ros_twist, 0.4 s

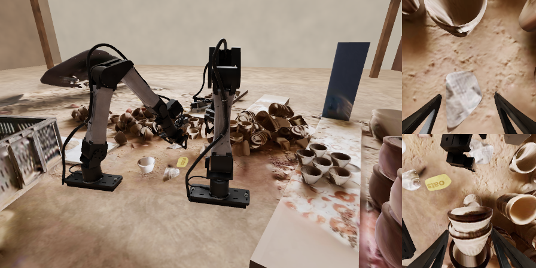R 304 -161 135, 3 24 -97, 99 -15 -1, 70. L 355 12 15, 41 -23 -88, -47 -88 1, 88. Camera -603 -283 489, 91 17 -39, 18 -98 0

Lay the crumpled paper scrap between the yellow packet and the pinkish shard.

right_twist: {linear: {x: 0.000, y: 0.000, z: 0.000}, angular: {x: 0.00, y: 0.00, z: 0.00}}
right_gripper: {position: 0.064}
left_twist: {linear: {x: 0.006, y: -0.003, z: -0.006}, angular: {x: 0.00, y: -0.01, z: 0.01}}
left_gripper: {position: 0.076}
